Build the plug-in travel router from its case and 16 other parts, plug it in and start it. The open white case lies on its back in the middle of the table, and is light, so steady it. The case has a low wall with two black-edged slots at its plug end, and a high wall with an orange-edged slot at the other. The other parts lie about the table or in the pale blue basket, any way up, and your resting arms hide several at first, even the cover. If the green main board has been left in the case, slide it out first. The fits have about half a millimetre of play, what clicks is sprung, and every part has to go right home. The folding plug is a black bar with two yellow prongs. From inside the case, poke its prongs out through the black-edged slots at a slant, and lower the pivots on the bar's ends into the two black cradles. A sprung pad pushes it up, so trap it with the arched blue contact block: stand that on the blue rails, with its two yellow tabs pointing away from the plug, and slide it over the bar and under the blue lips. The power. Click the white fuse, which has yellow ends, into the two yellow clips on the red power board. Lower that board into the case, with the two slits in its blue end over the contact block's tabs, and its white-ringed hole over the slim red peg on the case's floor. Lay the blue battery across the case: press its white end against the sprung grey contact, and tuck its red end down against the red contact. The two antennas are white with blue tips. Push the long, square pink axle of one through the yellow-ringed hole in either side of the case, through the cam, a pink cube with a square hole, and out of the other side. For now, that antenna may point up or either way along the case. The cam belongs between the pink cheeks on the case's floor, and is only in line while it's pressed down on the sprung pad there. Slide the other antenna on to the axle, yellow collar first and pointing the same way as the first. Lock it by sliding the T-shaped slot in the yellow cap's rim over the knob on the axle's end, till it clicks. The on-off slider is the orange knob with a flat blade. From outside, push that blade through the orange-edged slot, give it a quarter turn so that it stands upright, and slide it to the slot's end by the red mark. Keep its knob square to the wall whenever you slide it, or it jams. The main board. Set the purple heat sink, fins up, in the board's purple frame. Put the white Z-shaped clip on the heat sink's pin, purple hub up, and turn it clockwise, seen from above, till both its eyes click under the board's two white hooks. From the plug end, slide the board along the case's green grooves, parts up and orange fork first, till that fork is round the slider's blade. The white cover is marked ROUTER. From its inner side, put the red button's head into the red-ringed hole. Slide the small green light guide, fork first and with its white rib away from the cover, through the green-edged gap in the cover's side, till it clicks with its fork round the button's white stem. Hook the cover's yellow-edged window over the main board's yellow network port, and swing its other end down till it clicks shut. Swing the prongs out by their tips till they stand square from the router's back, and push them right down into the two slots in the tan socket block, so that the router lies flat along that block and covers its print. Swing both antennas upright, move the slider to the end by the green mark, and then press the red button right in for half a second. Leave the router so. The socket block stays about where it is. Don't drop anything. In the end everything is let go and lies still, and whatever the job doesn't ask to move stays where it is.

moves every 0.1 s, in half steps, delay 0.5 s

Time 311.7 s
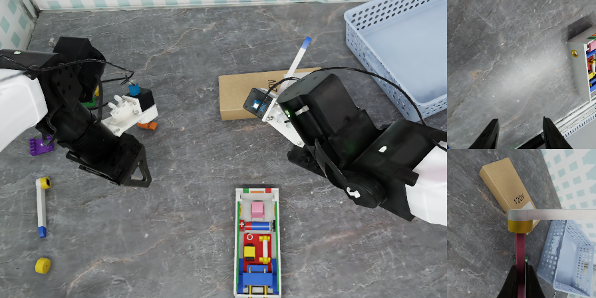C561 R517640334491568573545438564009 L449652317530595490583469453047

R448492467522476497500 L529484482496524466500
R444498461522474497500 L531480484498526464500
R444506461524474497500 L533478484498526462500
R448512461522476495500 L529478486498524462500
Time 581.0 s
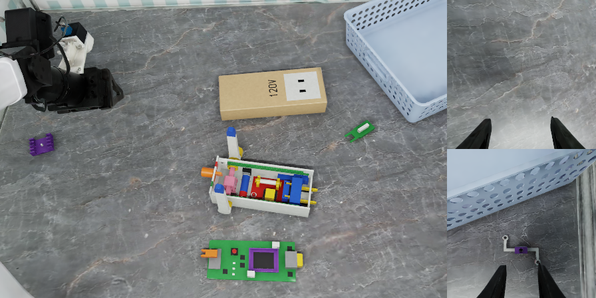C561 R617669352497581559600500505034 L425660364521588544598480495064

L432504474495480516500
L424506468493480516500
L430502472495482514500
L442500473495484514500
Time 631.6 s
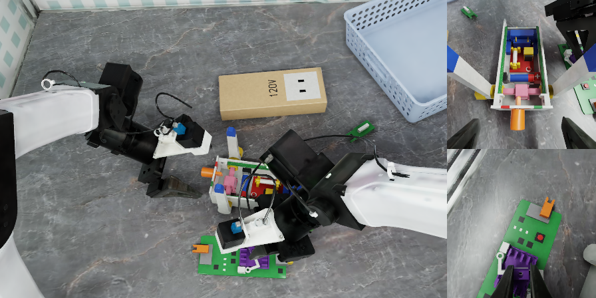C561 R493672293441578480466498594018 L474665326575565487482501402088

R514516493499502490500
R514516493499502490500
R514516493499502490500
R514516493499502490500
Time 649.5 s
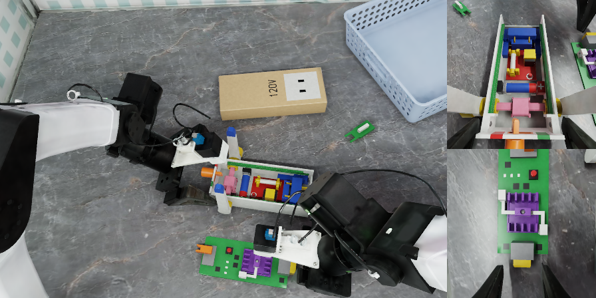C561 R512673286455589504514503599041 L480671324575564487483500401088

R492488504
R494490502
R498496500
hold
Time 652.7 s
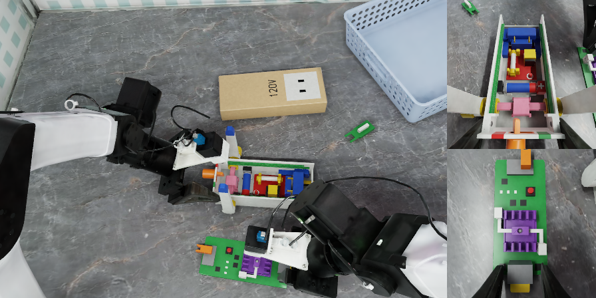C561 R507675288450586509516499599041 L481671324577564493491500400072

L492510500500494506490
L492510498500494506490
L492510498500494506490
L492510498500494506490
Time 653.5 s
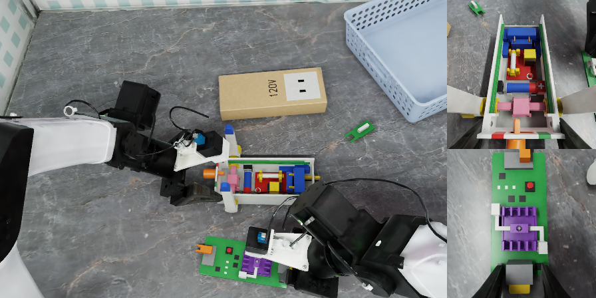C561 R507676288451586509516499599041 L481671325578563496495500400072

L492508498
L494508498
L494508500
L494508500
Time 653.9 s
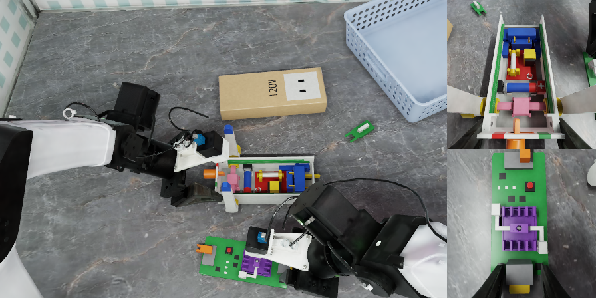C561 R507676288451586509516499599041 L481671325578563498496500400072

L494508500
L494508500
L494508500
R500498498500500502491 L494508500
R500498496500502502491 L494508500
R498496496500502502482 L494508500
R496494500500502502482 L494508500
R496492500500502502483 L494508500
R496492502500502502483 L494508500
R496482502500502502491 L494508500
R496470502500500502491 L494508500
R496444506502500502491 L494508500
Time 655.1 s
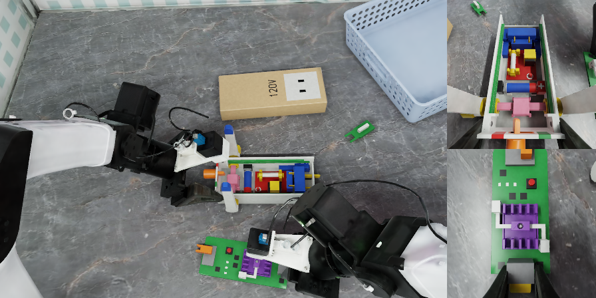C561 R508677287451587509517500599026 L481671325578563498496500400072

R495418514 L494508500
R493382522504500504490 L494508500
R497362526 L494508500
R514356529504498498490 L494508500
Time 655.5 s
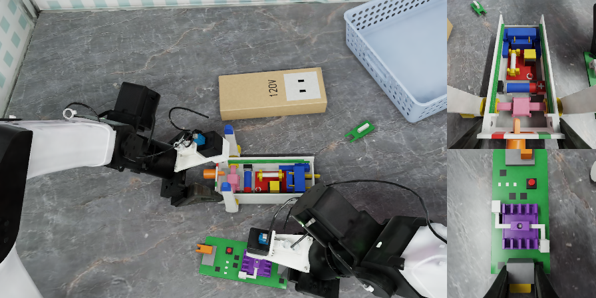C561 R508676287451587508517500599026 L481671325578563498497500400072

R532362530502496492490 L494508500
R554380539497492486490 L494508500
R571392546497488484490 L494508500
R576422544495484484490 L494508500
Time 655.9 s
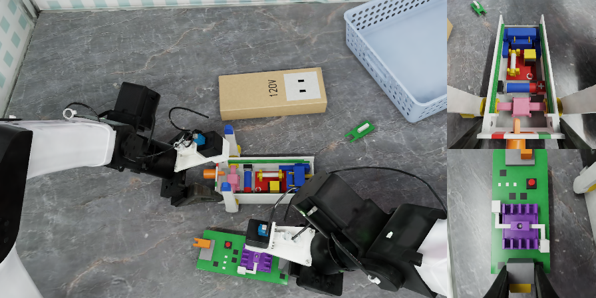C561 R507665288451587509518500598026 L481671325578563498497500400072

R574452536493482486490 L494508500
R570472528489480487490 L494508500
R547480514492480492490 L494508500
R545476518494480498490 L494508500
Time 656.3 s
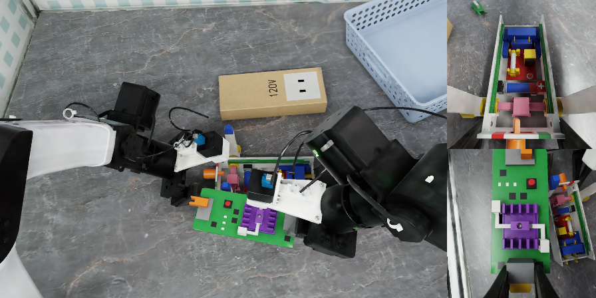C561 R511643297452587513520496598026 L481671325578563498497500400072

R551476521496480500490 L494508500
R564476533496482502490 L494508500
R545478526498484502490 L494508500
R545484520496482504490 L494508500
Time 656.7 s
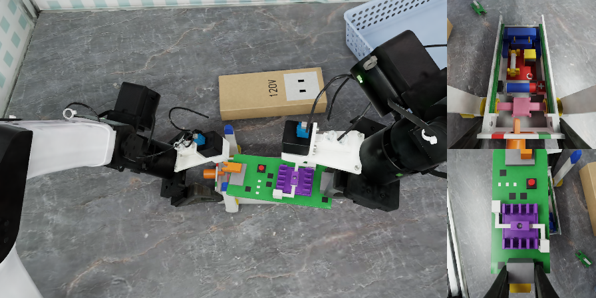C561 R523635307459591511518497598026 L481671325578563498497500400072

R551488517496482506490 L494508500
R567492524496484508490 L494508500
R551492517498486508490 L494508500
R545500512499484510490 L494508500
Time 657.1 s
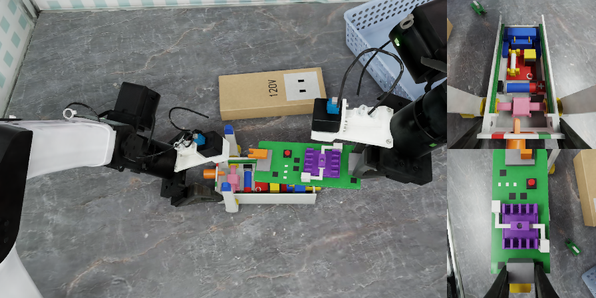C561 R533633313461592508515498599026 L481671325578563498497500400072

R547506510499482512490 L494508500
R561514515499484514490 L494508500
R545508512499488512490 L494508500
R532520506501486514490 L494508500
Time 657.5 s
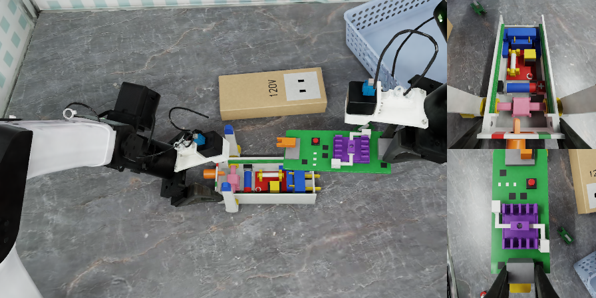C561 R544633318461592505513500599026 L481671325578563498497500400072

R526534503501486514490 L494508500
R536552502501488516490 L494508500
R536574504499492514490 L494508500
R524580507503490512490 L494508500
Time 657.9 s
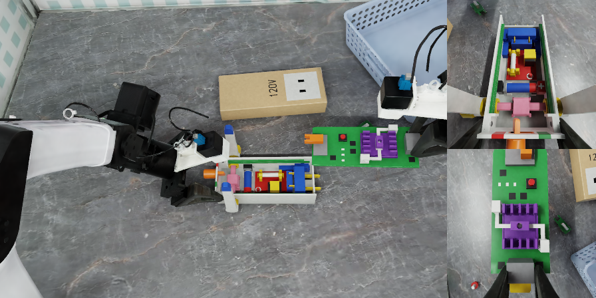C561 R554637321459591503510501599026 L481671325578563498497500400072

R510576507505490512490 L494508500
R505554510507492512490 L494508500
R499544510507494510490 L494508500
R492538508507496510490 L494508500
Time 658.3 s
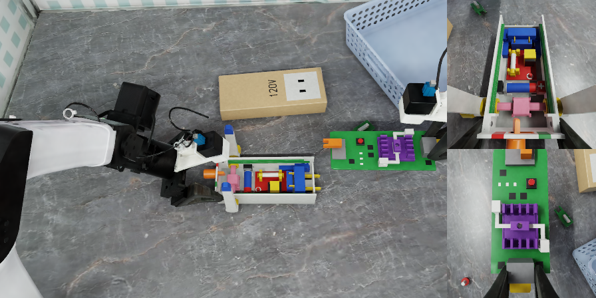C561 R561643322456590502507502600026 L481671325578563498497500400072

R486538503503496510490 L494508500
R486536501501496510490 L494508500
R486528501500496508490 L494508500
R488516501500496508490 L494508500
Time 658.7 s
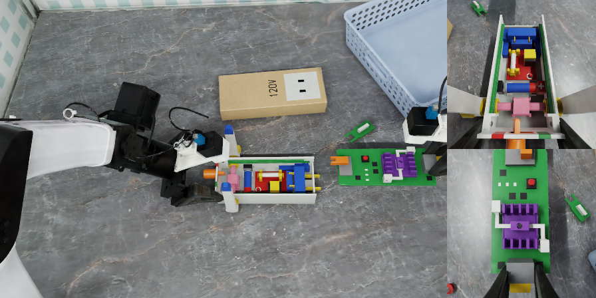C561 R565656322455589500505502600026 L481671325578563498497500400072

R484510499500498508490 L494508500
R478508497498498508490 L494508500
R474510493496498508490 L494508500
R472508494497498510490 L494508500
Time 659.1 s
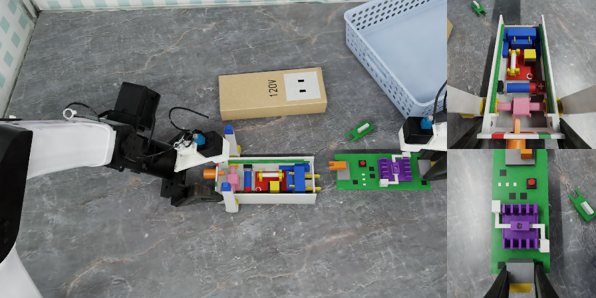C561 R565662322454589502504500600026 L481671325578563498497500400072

R474508493495500510490 L494508500
R480506493494500508490 L492508500
R482502493494500508490 L494508500
R485500491494500508490 L494508500
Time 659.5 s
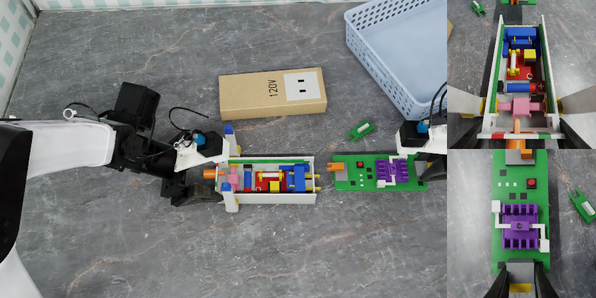C561 R564664323454589503503498600026 L481671325578563498497500400072

R487500491492500508490 L494508498
R487500489492500508490 L494508500
R487500489492500508490 L494508500
R489498491494500506490 L494508500
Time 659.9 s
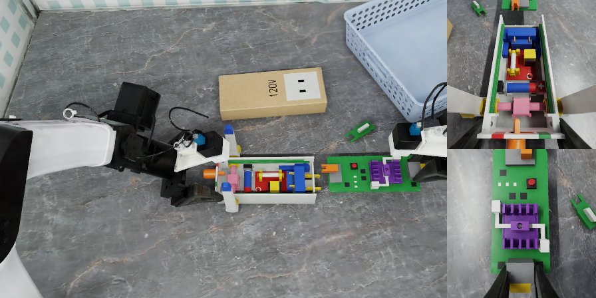C561 R562665323454589503503498600026 L481671325578563498497500400072

R491498490494500506490 L494508500
R494498492 L494508500
R498500494 L494508500
L494508500
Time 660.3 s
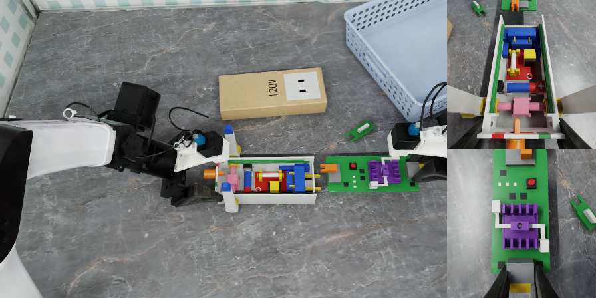C561 R562666323453588503503498600026 L481671325578563498497500400072

L494508500
L494508500
L494508500
L494508500
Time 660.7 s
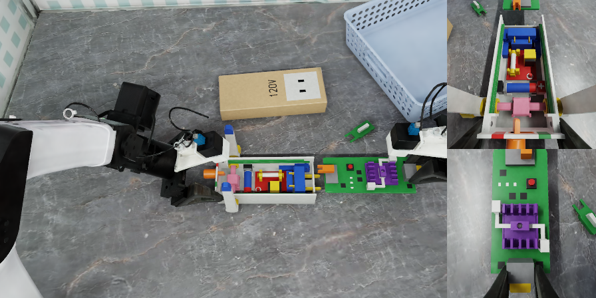C561 R560666322451587501503500600026 L481671325578563498497500400072

L494508500
L494508500
L494508500
R498500502 L494508500
R496502502502500498490 L494508500
R490504503504500496490 L494508500
R486506503504502496490 L494508500
R488506503504502496490 L494508500
R494504504504502496490 L494508500
R500502506506502496490 L494508500
R500500506506502496490 L494508500
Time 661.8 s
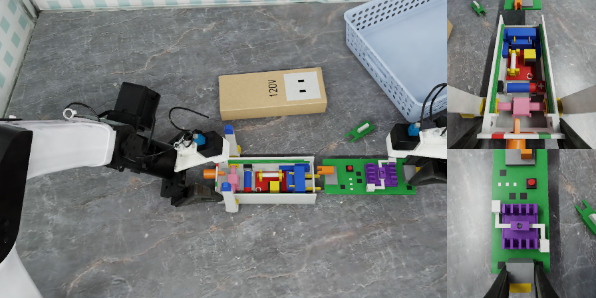C561 R560666322450587500503501600026 L481671325578563498497500400072

R502500504504502496490 L494508500
R502500504504502496490 L494508500
L494508500
R502498502 L494508500
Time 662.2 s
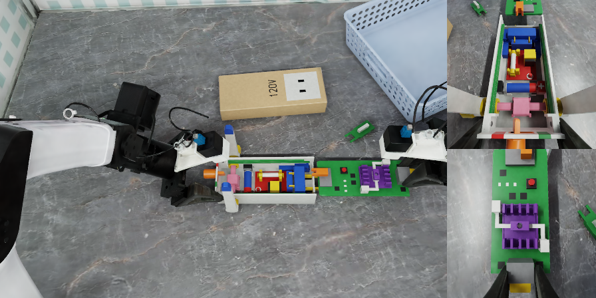C561 R558666322450587500502501600026 L481671325578563498497500400072

R502496502 L494508500
R502496502 L494508500
L494508500
L494508500
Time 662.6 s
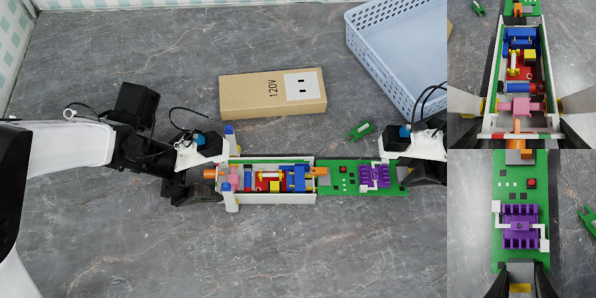C561 R558667322450587501503501600026 L481671325578563498497500400072

L494508500
L494508500
L494508500
L494508500
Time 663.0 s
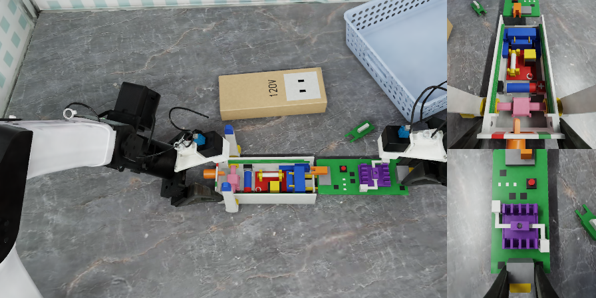C561 R558667322452588502504499600026 L481671325578563498497500400072

L494508500
L494508500
L494508500
L494508500
L494508500
R498500500 L494508500
R496500500 L494508500
R494500500 L494508500
R492500500 L494508500
R490500501 L494508500
R490500501 L494508500
R490500503 L494508500
R490500503 L494508500
R488500503 L494508500
R488500503 L494508500
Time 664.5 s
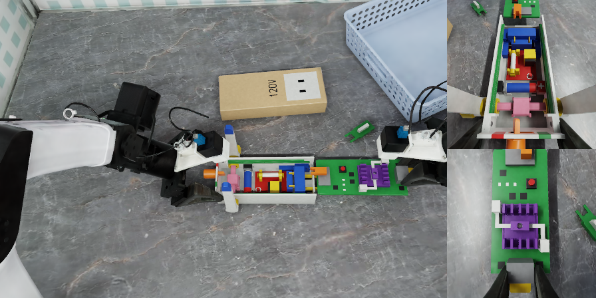C561 R557667322452588502503500600026 L481671325578563498497500400072

R488498503 L494508500
R490500501 L494508500
R492502500 L494508500
R494502500 L494508500
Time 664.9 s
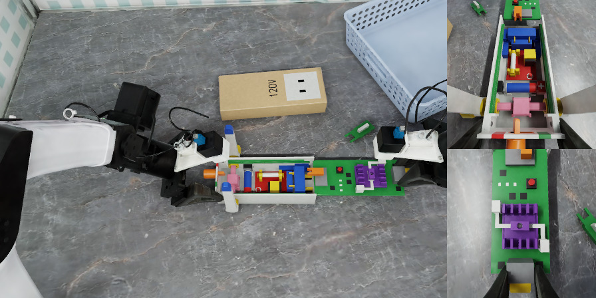C561 R556667322452588502503500600026 L481671325578563498497500400072

R494502502 L494508500
R494502502 L494508500
R496502502 L494508500
L494508500
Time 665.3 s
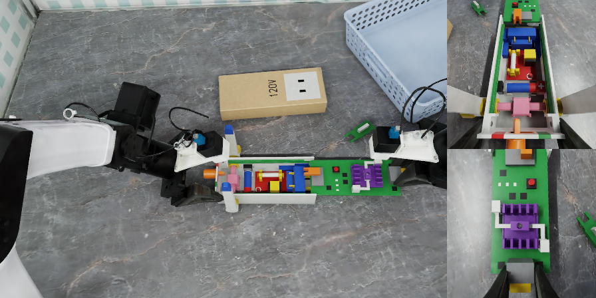C561 R555667322452588502503500600026 L481671325578563498497500400072

L494508500
L494508500
L494508500
L492508500
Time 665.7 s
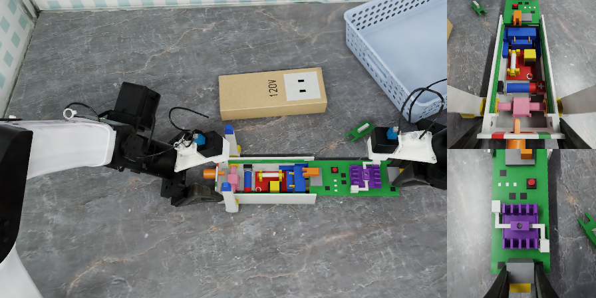C561 R554667322452588502504500600026 L481671325578563498497500400072

L494508500
L494508498
L494508498
L494508500
L494508500
L494508500
L494508500
L494508500
L494508500
L494508500
L494508500
L494508500
L494508500
L494508500
R498502500 L494508500
L494508500
R496504500500498502490 L494508500
R494502500 L494508500
R492504500 L494508500
R490504501 L494508500
R490502501 L494508500
R492504498 L492508500
R492504498 L494508500
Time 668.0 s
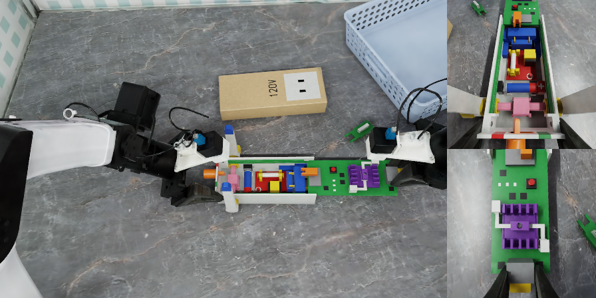C561 R554668323452588502503499600026 L481671325578563498497500400072

R490504499 L494508498
R490504499 L494508498
R488502499 L492508500
R488502499 L494508500
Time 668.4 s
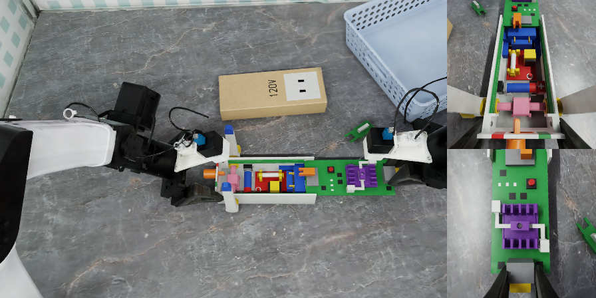C561 R553668323452588503503498600026 L481671325578563498497500400072

R486502499 L494508498
R486502499 L494508498
R486502499 L494508498
R486502499 L494508498
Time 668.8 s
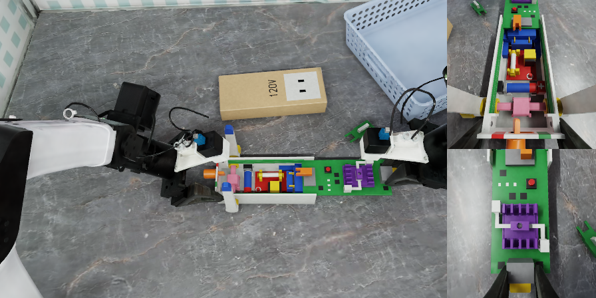C561 R551668323452588503502498600026 L481671325578563498497500400072

R486502499 L494508498
R486502499 L494508500
R486502497 L494508498
R488502499 L494508500
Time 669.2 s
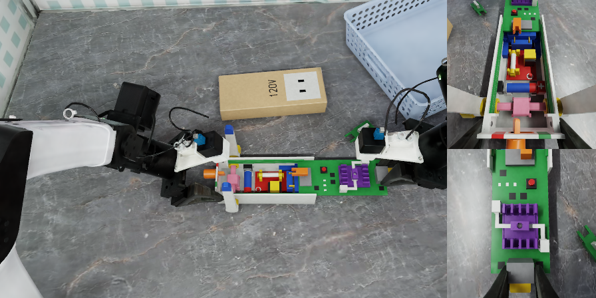C561 R549668323452588502503499600026 L481671325578563498497500400072

R492500498 L494508500
R496500498 L494508500
L494508498
L494508498
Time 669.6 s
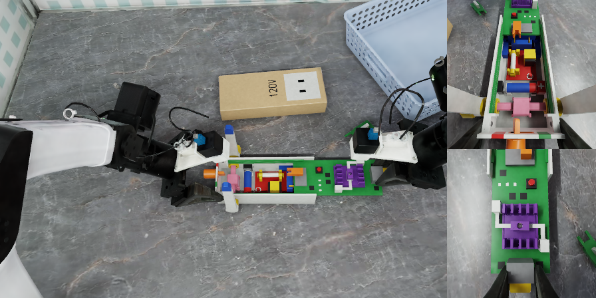C561 R547668323452588502503499600026 L481671325578563498497500400072

L494508500
L494508500
L494508500
L494508500
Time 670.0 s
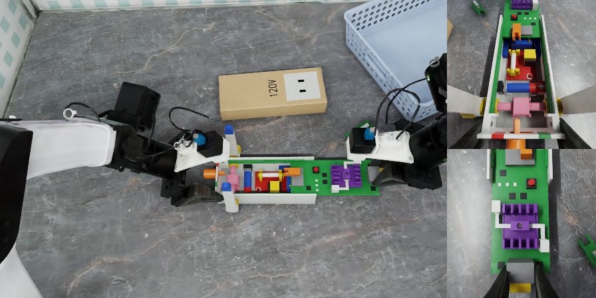C561 R546668323452588502503499600026 L481671325578563498497500400072

L494508500
L494508498
L494508500
L494508500
L494508500
R498500498 L494508500
R496500498 L494508500
R494500498 L494508500
R494502498 L494508500
R492502498 L494508500
R490502501 L494508500
R486502499 L494508498
R484502499 L494508500
R482502499 L494508500
R482502499 L494508500
R482502499 L494508498
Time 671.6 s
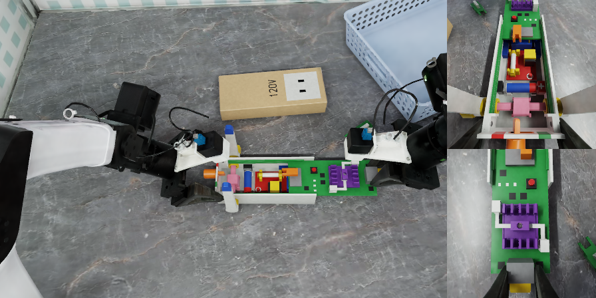C561 R545668323451587502503499600026 L481671325578563498497500400072

R482500499 L494508500
R480500499 L494508500
R478500499 L494508500
R474500499 L494508498
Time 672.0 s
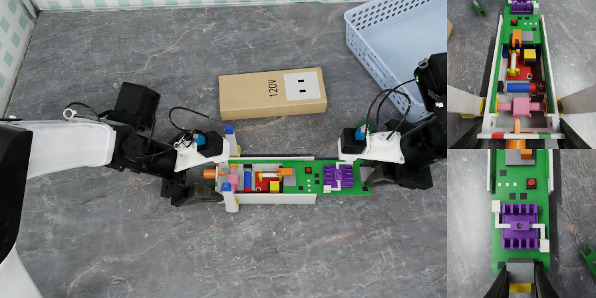C561 R543668323451587502503499600026 L481671325578563498497500400072

R472500499 L494508498
R470500500 L494508500
R468500500 L494508498
R468500500 L494508500
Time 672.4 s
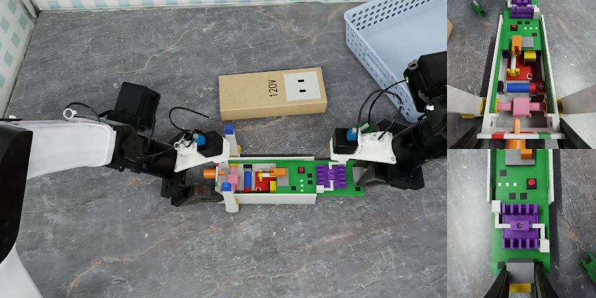C561 R540668323451587502503499600026 L481671325578563498497501400072

R468498500 L494508498
R468498500 L494508498
R468498500 L494508498
R472498499 L494508498
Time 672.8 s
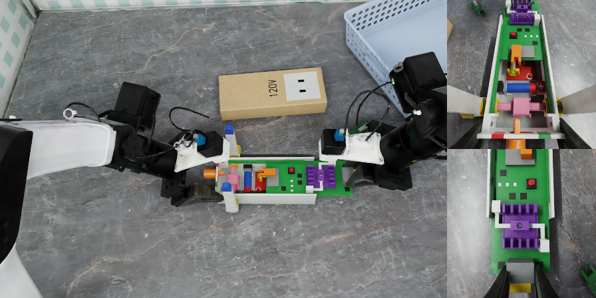C561 R535668323451587502503499600026 L481671325578563498496501400072

R476498499 L494508500
R480498499 L494508500
R480498499 L494508500
R480498499 L494508498
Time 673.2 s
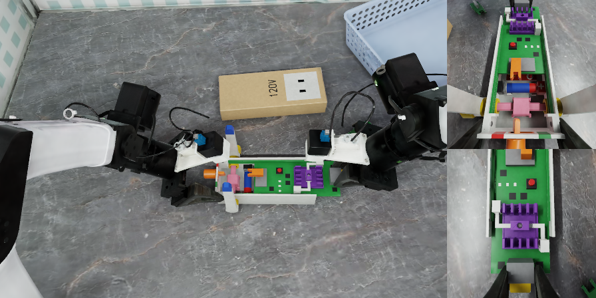C561 R530669323451587502503499600026 L481671325578563498496501400072

R480498499 L494508498
R486498499 L494508498
R490498499 L494508498
R494498498 L494508498
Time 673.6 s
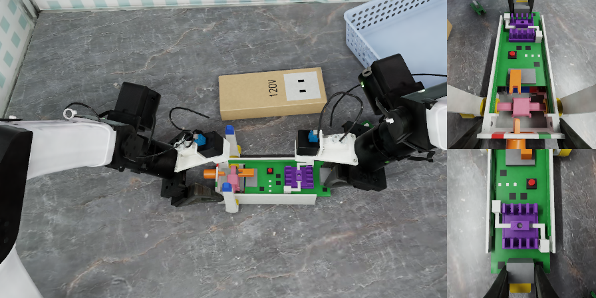C561 R526669323451587503503499600026 L481671324578563498496501400072

R496498498 L494508498
R496498498 L494508498
R496498498 L494508498
L494508498
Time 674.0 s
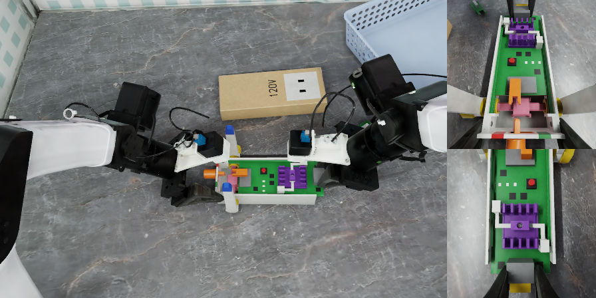C561 R524669323451587503503499600026 L481671324578563498496501400072

L496508498
L496508498
L496508498
L494508500
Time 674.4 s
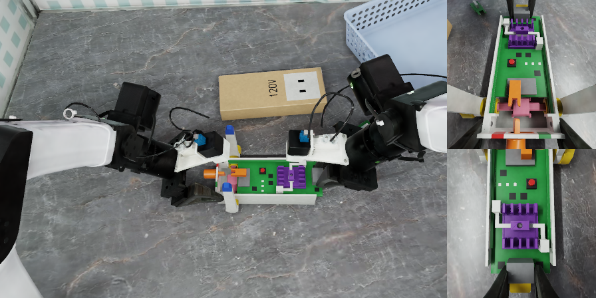C561 R523669323451587502503499600026 L481671324578563498496501400072

L494508498
L494508498
L494508498
L494508498
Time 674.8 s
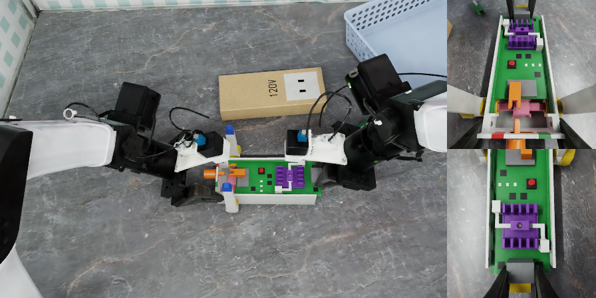C561 R523669323451587502503499600026 L481671324578563498496501400072

L496508498
R498500500 L496508498
R496500498 L496508498
R492502498 L494508498
R488502499500500502490 L496508498
R486504499 L496508498
R484504499 L496508498
R482504499 L496508498
R480504499 L496508498
R480504499 L496508498
R478504499 L496508498
R478504499 L496508498
R476504499 L496508498
R478502499500498506490 L498506498
R480502501500498508490 L500504498500500502490
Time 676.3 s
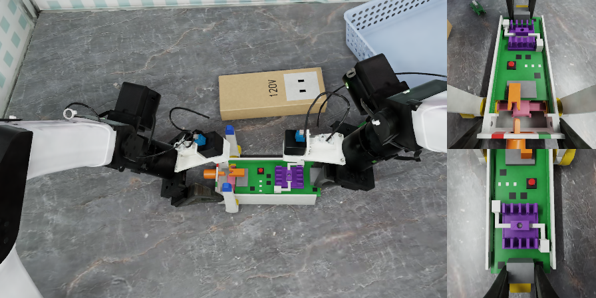C561 R523668323452588502503499600026 L481671324578563498496501400072

R480500501500498508490 L502502498
R478498501501496510490 L502502500500500500490
R478496501501496510490 L502500500
R478496501501496512490 L504500500500502498490
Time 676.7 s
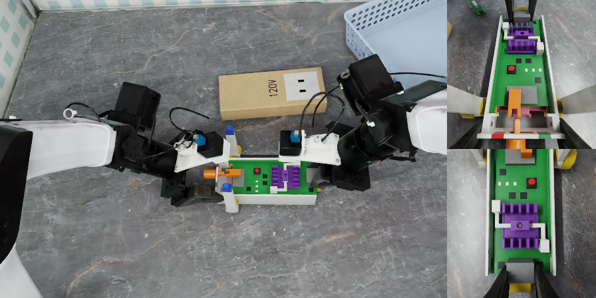C561 R521668323452588503503499600026 L481671324578563497496501400072

R480496501501496512490 L504500500
R480496501501496512490 L504498500
R480496501501496512490 L504500500
R480496501501496512490 L504500500
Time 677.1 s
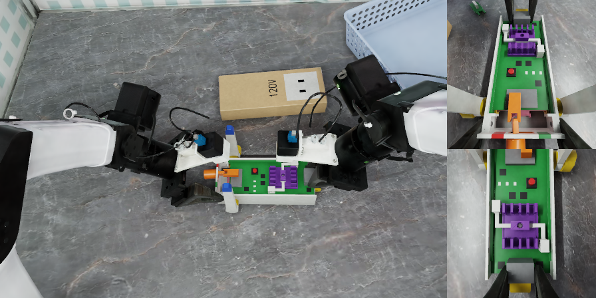C561 R520669323452588503503499600026 L481671324578563497496501400072

R482496501501496512490 L504500500
R484496501501496510490
R486494501503496510490 L504498500
R486494501502496508490 L504500500
R486494501500496508490 L504500500
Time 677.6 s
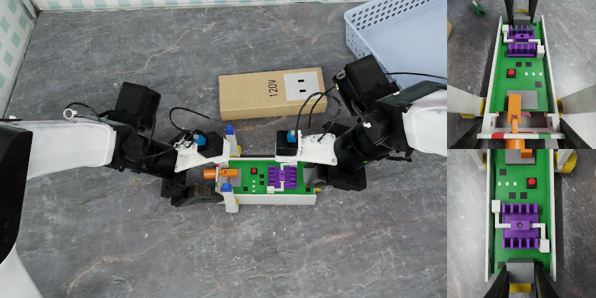C561 R520669323452588503503499600026 L481671324578563497496501400072

R488496499500498508490 L504500500
R488496499500498508490
R488494499500498508490 L504498500
R488496499500498508490 L504498500
R488494499500498506490 L504498500
R488494499500498506490 L504500500
R490494499500498506490 L504500500
R490494499500498506490 L504498500
R490494499500498506490 L504498500
